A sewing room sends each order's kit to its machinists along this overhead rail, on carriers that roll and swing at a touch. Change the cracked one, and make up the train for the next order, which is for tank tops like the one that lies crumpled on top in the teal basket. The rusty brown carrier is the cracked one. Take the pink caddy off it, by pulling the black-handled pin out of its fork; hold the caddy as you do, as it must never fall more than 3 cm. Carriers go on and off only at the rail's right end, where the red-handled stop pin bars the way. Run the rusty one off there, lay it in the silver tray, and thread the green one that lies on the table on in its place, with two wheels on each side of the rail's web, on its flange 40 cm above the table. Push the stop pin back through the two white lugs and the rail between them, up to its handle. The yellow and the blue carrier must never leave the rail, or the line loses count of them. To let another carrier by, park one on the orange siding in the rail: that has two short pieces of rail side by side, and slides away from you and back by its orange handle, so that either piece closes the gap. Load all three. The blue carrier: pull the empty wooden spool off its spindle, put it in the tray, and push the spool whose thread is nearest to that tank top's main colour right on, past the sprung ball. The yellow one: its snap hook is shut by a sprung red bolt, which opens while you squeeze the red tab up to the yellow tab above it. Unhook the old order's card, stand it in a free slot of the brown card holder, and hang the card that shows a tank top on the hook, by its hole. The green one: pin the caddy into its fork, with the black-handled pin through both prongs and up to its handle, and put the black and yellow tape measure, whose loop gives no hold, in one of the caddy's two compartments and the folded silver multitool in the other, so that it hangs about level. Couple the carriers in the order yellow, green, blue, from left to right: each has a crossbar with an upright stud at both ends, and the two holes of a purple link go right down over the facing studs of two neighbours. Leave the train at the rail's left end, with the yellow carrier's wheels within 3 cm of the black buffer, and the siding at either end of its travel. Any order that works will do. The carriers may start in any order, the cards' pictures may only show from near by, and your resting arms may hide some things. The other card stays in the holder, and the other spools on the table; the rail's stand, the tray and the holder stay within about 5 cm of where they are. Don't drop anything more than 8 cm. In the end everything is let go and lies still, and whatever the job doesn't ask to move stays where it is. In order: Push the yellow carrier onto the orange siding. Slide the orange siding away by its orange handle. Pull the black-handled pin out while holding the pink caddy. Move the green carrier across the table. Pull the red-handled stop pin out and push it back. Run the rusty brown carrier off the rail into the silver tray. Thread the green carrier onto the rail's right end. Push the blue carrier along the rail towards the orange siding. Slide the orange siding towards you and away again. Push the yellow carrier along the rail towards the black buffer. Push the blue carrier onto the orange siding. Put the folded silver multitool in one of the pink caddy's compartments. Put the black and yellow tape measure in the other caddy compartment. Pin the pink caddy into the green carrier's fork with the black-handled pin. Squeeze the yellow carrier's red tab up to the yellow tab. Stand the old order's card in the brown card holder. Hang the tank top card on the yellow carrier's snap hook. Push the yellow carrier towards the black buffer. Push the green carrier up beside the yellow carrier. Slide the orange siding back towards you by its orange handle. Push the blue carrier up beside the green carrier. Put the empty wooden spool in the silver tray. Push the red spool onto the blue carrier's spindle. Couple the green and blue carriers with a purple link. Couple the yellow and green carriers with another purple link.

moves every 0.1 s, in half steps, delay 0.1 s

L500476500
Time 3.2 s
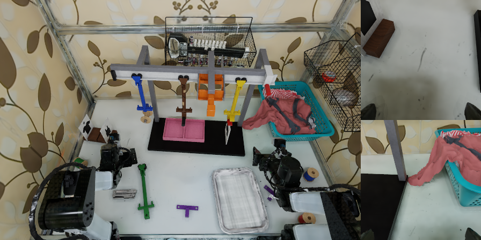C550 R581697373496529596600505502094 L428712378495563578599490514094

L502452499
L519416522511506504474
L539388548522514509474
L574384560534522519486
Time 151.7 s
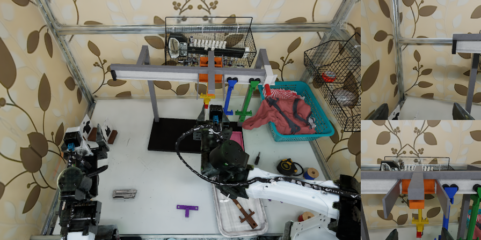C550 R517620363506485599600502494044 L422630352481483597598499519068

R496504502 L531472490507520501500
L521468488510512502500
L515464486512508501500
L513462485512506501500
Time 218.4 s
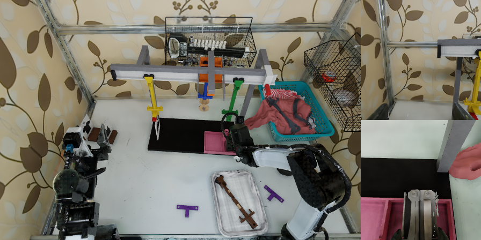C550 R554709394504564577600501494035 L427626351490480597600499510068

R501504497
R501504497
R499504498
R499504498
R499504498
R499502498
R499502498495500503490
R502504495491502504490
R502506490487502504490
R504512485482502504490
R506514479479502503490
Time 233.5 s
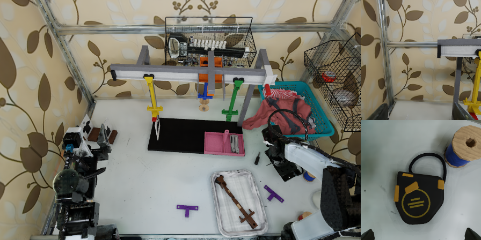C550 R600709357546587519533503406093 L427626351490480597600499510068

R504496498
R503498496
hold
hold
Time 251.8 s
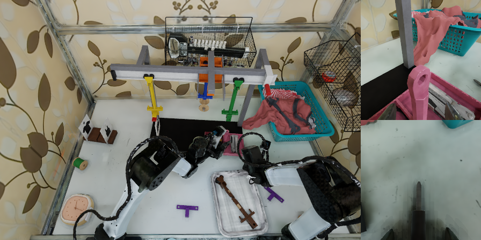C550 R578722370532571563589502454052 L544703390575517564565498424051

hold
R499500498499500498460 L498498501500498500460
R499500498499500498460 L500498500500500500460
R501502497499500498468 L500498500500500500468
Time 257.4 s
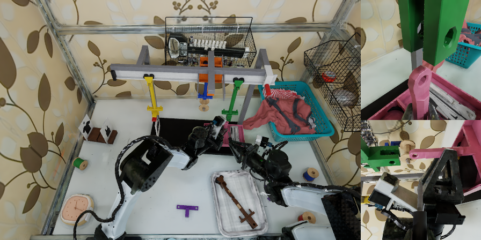C550 R539678369436507576501600492013 L543692395573517566567499426014

R496456506518498505490 L500506500
R497472504512500503490 L499506498
R498484501507500501490 L499506498
R500494500 L499506498
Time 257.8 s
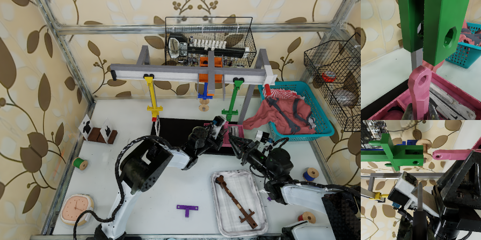C550 R539673370435500576499600499013 L543692395573517566567499426014

L499506498
L499506498
L500506500
L499506498
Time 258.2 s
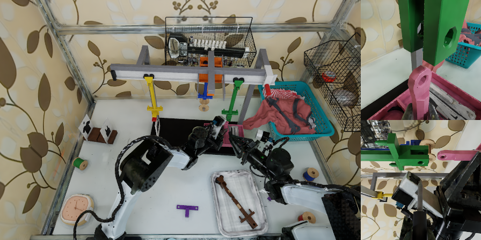C550 R539672370435499576499600501013 L543692395573517566567499426014

L500506500
L499506498
R498502501 L501504497
R499500503 L503502496
R500500509 L505500493498502501490
R502500513 L510496488
R501504515500500500490 L512492488498504501490
R503504514 L511488486
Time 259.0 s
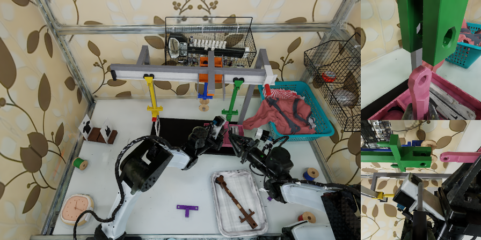C550 R539672372435499576499600501013 L543692395574517566567499426014

R501502511 L510484488
R502492508 L506482490498504501490
R500490504 L502482495
R502494504503502501490 L499482498498502501490
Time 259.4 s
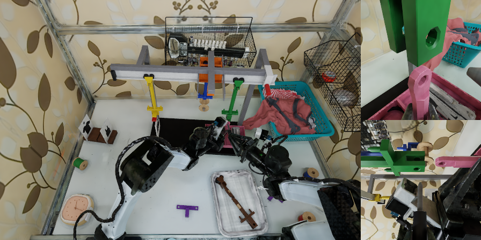C550 R539673373435500576499600500013 L544692393574517565566498425014

R503496501 L499484498
R503496501 L499486498
R503496501 L499486498
R501496502 L499488498
R500496500 L499486498
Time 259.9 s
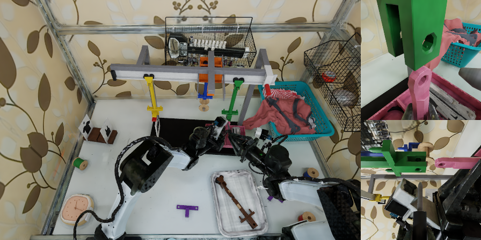C550 R539673373435500576499600500013 L544692393575517564565498424014

L500486500
L500490500
hold
hold
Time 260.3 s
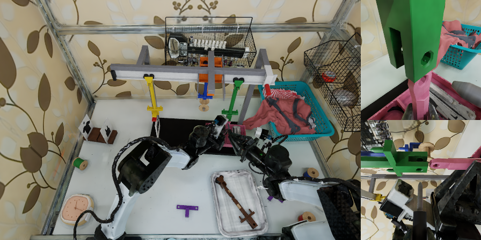C550 R539673373435499576499600500013 L544689393575517564565498424014

L501504502
hold
hold
hold
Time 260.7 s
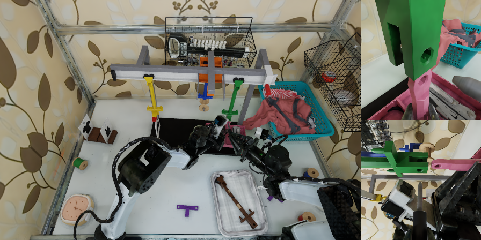C550 R539672373435499576499600501013 L544690393575518564565498424014

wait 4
L500504500
L497504504501498502490
L493502508
L491502509503498501490
L492500511
L493502508
L493504508
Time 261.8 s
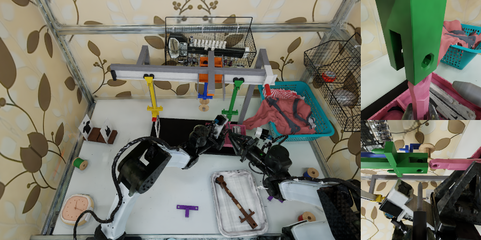C550 R539672373435499576499600501013 L544689393575517564565498424014

L494504505
L495504504
L495504504
L495504504
L495504504
L495504504
L497504504
hold
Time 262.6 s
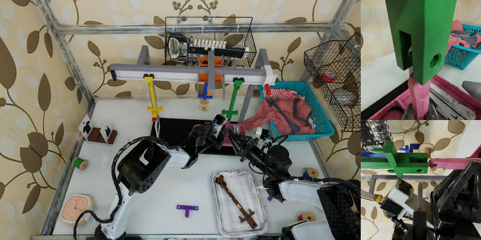C550 R539672373435499576499600501013 L543689394575517564566499425014

hold
hold
L502504499
L500504500
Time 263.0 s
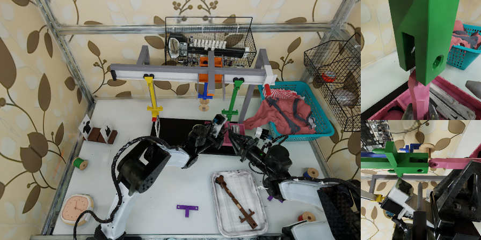C550 R539672373435499576499600501013 L543689394575517565566499424014

L500506500
L500508500
L499508498
L499508498
L499508498
R501500502 L501506497
R502500504 L501506497
R503500507500502500490 L503502496
R503500510500504500490 L504498494
R502500513 L504490494496500502490
R502500513502504499490 L502486495
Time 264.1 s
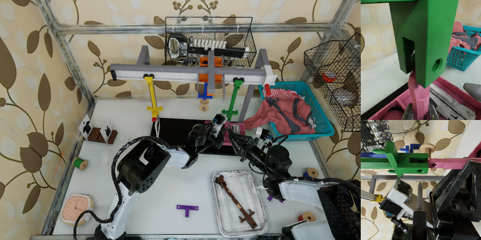C550 R539672373436499577499600501013 L543688394575516565566499424014

R501500515 L499480498
R502502517 L499474498
R499502516 L499468498
R500502513 L501462497
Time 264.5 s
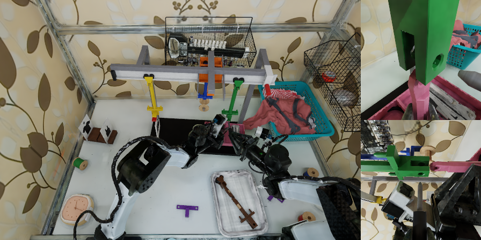C550 R539672375436499577499600501013 L543690394574518564566499424014

R498502510 L499460498
R500504509 L500456500
R500504509 L502452499
R500504509 L502452499
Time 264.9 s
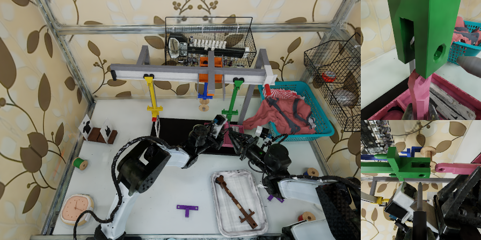C550 R539672375436498577499600501013 L543691394574520564566499425014

R500504509 L500452500
R499504507 L502454499
R500500504 L502460499
L502476499
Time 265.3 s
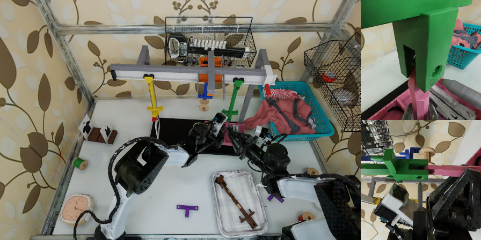C550 R539673376437499577500600501013 L543685394574518564566499425014

hold
L501516497
L501514497
L500512500
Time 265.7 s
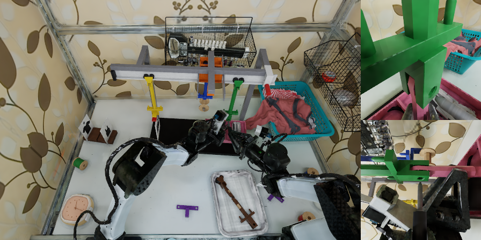C550 R539672376437499578500600502013 L544683394575517564565499424014

L500512500
L498512501
L498512501
R503500501 L500510500
R504500500498498501490 L500510500499496498490
R504502500 L500510500
L500508500
L500508500
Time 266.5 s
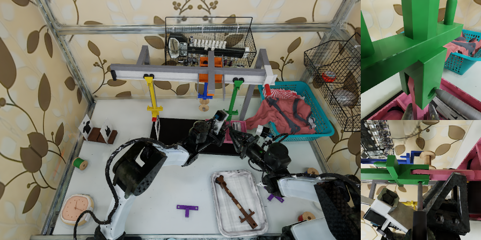C550 R540672377438499578500600502013 L544683394574517565566498425014

R496502497 L500508500
R496502497 L500510500
R496502497 L499510498
L499510498
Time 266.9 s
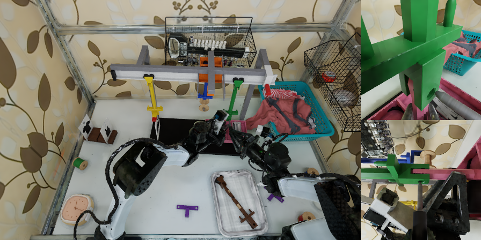C550 R540672376437498578500600502013 L544683394574516566567498426014

L499510498
L499510498
L499510498
L499510498
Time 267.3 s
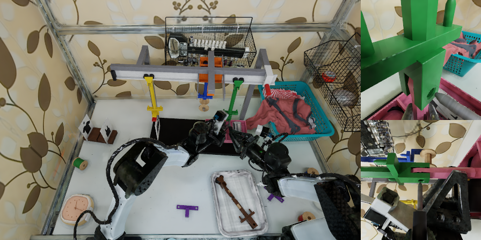C550 R540672376437498577500600502013 L544683394574516566567498426014

L500508500
L500506500
L500504500
hold
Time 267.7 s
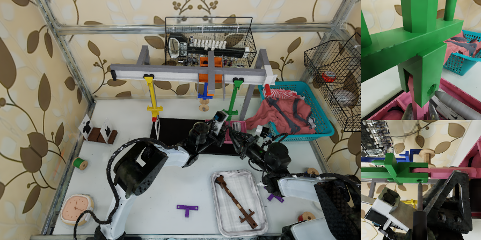C550 R540672376436499577499600501013 L544684394574516566567498426014

hold
R497500499500498500490
R494500496
R495500498
R495500498
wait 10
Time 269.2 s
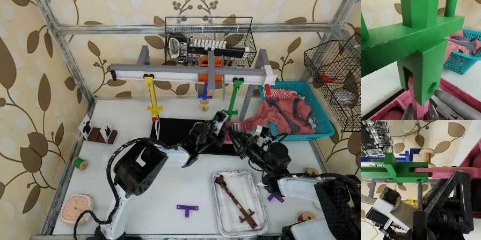C550 R539672376436499577499600501013 L544684394574517566567498426014

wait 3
R501500502
R504500505
R504500509
R503502512
R503504514
R505504515
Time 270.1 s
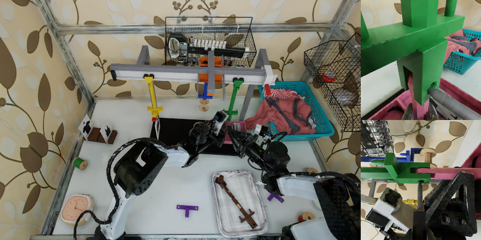C550 R539672377436499577499600501013 L543684394573517566567498426014

R508502516
R507500514
R505500511
R506500508
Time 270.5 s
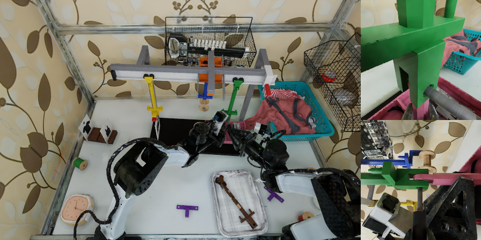C550 R539672379435499576499600500013 L543684394573517566568498426014

R508500507
R508500507 L503498496
R507500505 L503498496
R507500505 L503498496
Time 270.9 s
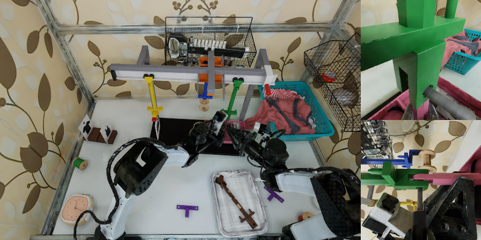C550 R539672379435499576499600500013 L543684394573517567568498427014

R507500505 L503498496
R507500505 L503498496
R506500504 L503498496
R506500504 L503498496
